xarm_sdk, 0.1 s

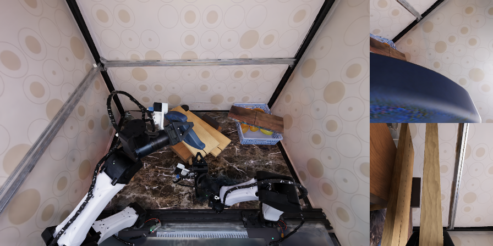R 237 8 216, 100 2 3, -3 1 100, 19. L 215 63 478, 52 -85 -4, -50 -35 79, 28. Camera -121 74 891, 65 0 -76, -1 -100 -1
right.set_servo_cartesian([237.2, 8.2, 216.3, 88.4, 0.8, 90.9])
right.set_gripper_position(169)
left.set_servo_cartesian([214.8, 63.2, 477.8, 92.7, -37.6, 30.0])
left.set_gripper_position(254)

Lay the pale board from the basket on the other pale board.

right.set_servo_cartesian([209.5, 44.9, 199.3, 88.5, 1.3, 94.3])
right.set_gripper_position(0)
left.set_servo_cartesian([214.7, 63.2, 478.0, 92.7, -37.7, 30.0])
left.set_gripper_position(0)
